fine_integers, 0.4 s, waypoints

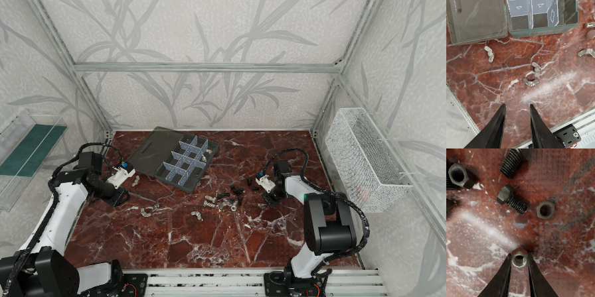R 311 -260 15, 19 16 -97, 57 -82 -2, 23. L 266 307 151, 31 -19 -93, -50 -86 0, 34. Camera -118 -62 888, 64 0 -77, 0 -100 0
31098,-25997,1541,-28868,-9066,-3483,2276,26599,30690,15145,28898,-7823,5460,3408

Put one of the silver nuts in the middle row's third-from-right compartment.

32796,-23252,11224,-28337,-9450,-5260,0,26594,30675,15142,28904,-7835,5473,3396
